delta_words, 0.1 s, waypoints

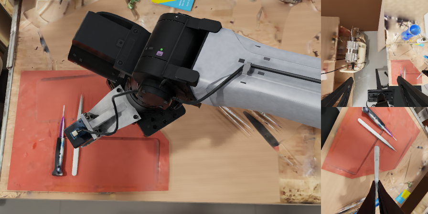R -79 632 205, -26 96 11, -52 -24 82, 7. L -429 395 281, 1 88 48, 100 0 -3, 95. Camera 702, -6 95 30, 100 7 0

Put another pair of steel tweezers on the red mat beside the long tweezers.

R left 41 down 12 near 18 tipaway 5 ccw 29 tipleft 1 close 5 L right 0
